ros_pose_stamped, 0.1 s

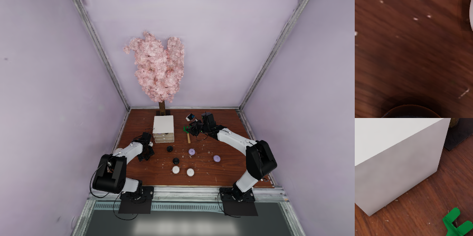R 386 -21 175, 45 69 -57, 83 -55 0, 47. L 233 290 22, 15 10 -98, 51 -86 -1, 61. Camera -116 50 876, 64 2 -77, 1 -100 -1
right_pose: {position: {x: 0.3856, y: -0.0210, z: 0.1749}, orientation: {x: -0.780, y: -0.420, z: -0.408, w: 0.220}}
right_gripper: {position: 0.0473}
left_pose: {position: {x: 0.2328, y: 0.2897, z: 0.0221}, orientation: {x: -0.961, y: -0.262, z: -0.084, w: 0.028}}
left_gripper: {position: 0.0608}

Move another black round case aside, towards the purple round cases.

right_pose: {position: {x: 0.3856, y: -0.0209, z: 0.1748}, orientation: {x: -0.780, y: -0.420, z: -0.409, w: 0.220}}
right_gripper: {position: 0.0463}
left_pose: {position: {x: 0.2315, y: 0.2883, z: 0.0636}, orientation: {x: -0.965, y: -0.226, z: -0.128, w: 0.023}}
left_gripper: {position: 0.0620}
